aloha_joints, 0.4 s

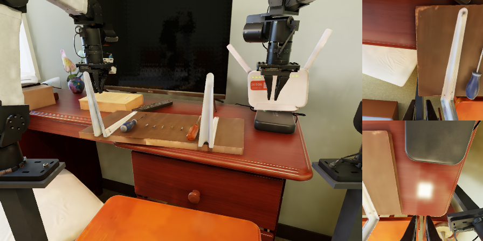R joints 39 85 68 -73 0 54, 195 -242 137, 1 0 -100, -25 -97 0, 14. L joints -17 104 88 -74 0 -4, 319 303 132, -1 1 -100, -24 -97 -1, 15. Camera -408 1 289, 94 2 -35, 2 -100 -1
[-0.297, 1.811, 1.532, -1.299, -0.004, -0.064, 0.15, 0.688, 1.487, 1.193, -1.272, 0.006, 0.934, 0.15]

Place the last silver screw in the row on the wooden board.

[-0.297, 1.811, 1.532, -1.299, -0.004, -0.064, 0.15, 0.689, 1.502, 1.192, -1.272, 0.003, 0.930, 0.16]
